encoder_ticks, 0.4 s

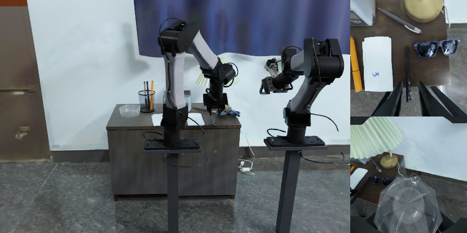R joints -7 49 25 -14 -17 -13, 285 -207 313, 78 21 -59, 26 -97 -1, 60. L joints -47 89 45 -24 -17 -41, 261 31 225, 47 -6 -88, -6 -100 4, 32. Camera -1026 257 691, 94 -4 -35, -4 -100 -1
1971,2608,2337,1886,1853,1901,60,1517,3055,2562,1780,1856,1584,32

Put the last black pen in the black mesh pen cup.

1971,2608,2337,1886,1853,1901,49,1523,3061,2574,1735,1851,1583,33
